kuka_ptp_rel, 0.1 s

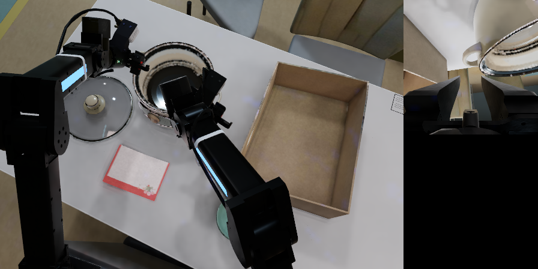R joints 45 146 116 -27 37 48, 501 87 180, 68 -11 -73, 27 96 10, 35. L joints 14 140 99 -12 22 16, 576 330 164, 60 -18 -78, 19 98 -8, 41. Camera 147 -7 919, 33 11 -94, 31 -95 0

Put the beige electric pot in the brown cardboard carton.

R: PTP_REL {A1 0.02, A2 0.83, A3 1.35, A4 -0.51, A5 0.16, A6 -0.26}
R: GRIP(36.5)
L: GRIP(39.8)
